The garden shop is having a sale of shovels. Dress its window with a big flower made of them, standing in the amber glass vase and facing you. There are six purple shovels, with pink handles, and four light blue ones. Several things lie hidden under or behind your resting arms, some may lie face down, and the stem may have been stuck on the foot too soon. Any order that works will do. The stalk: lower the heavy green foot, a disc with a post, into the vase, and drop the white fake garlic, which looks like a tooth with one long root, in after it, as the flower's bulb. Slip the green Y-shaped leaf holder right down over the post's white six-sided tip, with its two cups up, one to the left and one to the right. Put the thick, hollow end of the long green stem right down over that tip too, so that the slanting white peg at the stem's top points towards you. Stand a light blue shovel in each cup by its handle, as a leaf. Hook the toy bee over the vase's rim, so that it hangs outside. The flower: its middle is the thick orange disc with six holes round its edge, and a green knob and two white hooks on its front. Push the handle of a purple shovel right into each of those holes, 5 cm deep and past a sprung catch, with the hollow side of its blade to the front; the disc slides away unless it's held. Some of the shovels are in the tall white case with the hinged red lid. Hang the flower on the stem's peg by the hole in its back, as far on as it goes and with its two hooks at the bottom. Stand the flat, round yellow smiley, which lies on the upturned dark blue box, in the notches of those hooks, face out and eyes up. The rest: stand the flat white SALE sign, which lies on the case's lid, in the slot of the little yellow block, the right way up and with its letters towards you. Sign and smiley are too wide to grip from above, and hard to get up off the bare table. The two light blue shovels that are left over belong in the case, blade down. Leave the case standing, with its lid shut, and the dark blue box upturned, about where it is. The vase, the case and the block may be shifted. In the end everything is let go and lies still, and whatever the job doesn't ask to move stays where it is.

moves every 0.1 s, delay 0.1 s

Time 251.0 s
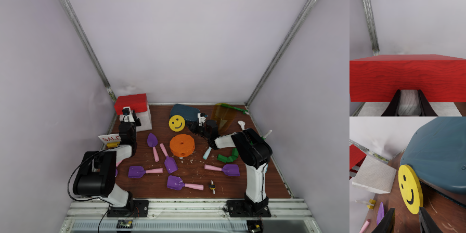C550 R522677381429531563560574531031 L430644381480494598598497520026

L499538497486497498500
L500538497486498498500
L499536497487498498500
L499531498488498498500
L498523499491499499500
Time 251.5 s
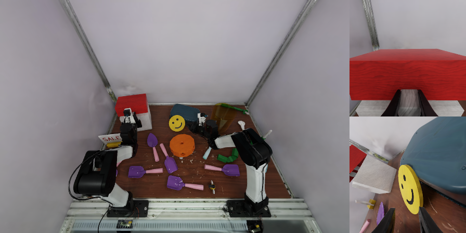C550 R522677381429531563560574531031 L430649380479500598598497521026

L498513499494499499500
L498502500
L498498500
L498497500
R500507501500498499500 L498497500501500500522
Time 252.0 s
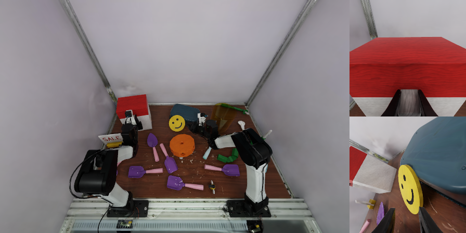C550 R522677381429531563560574531031 L431654380478507597598497522026

R500514502500496498500 L498497500501500500522
R499519503500495497500 L500490493503500501514
R499517505501494497500 L502476486508500502500
R495505508503495499500 L504473480509500502500
R492496509504496500500 L504467479511500502500
